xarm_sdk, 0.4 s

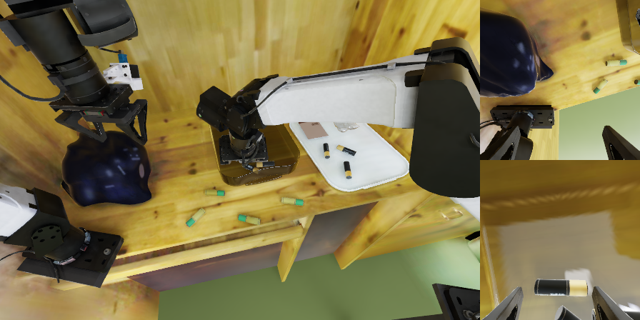R 288 80 21, 39 13 -91, 22 -97 -4, 71. L 159 279 201, -1 0 -100, -1 -100 0, 85. Camera -77 -5 439, 64 17 -75, 17 -98 -7
right.set_servo_cartesian([287.8, 80.3, 20.9, -177.4, -23.8, 11.8])
right.set_gripper_position(640)
left.set_servo_cartesian([158.7, 279.5, 201.0, 179.9, 0.4, -0.4])
left.set_gripper_position(767)

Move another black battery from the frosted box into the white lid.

right.set_servo_cartesian([291.7, 81.2, 20.7, -176.8, -23.8, 11.8])
right.set_gripper_position(646)
left.set_servo_cartesian([158.8, 279.7, 200.9, 179.9, 0.3, -0.4])
left.set_gripper_position(765)
